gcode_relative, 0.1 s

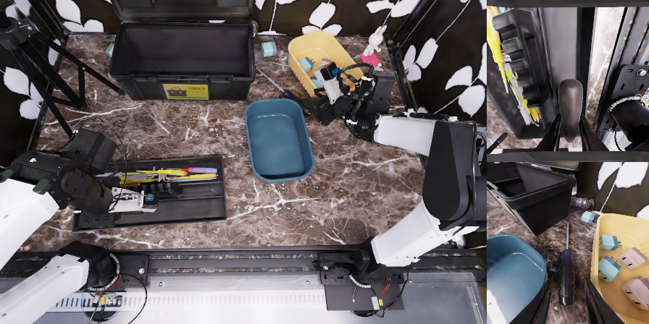R 446 -215 83, 66 56 -50, 66 -75 2, 46. L 129 272 82, -1 1 -100, -100 -4 1, 26. Camera 0 0 700, 38 -3 -93, -1 -100 3

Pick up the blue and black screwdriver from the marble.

T1 G91 G1 X3.9 Y1.6 Z-11.8 A0.0 B0.0 C0.0 S46.8
T2 G91 G1 X1.5 Y-0.1 Z-13.4 A0.1 B0.1 C0.4 S0.0
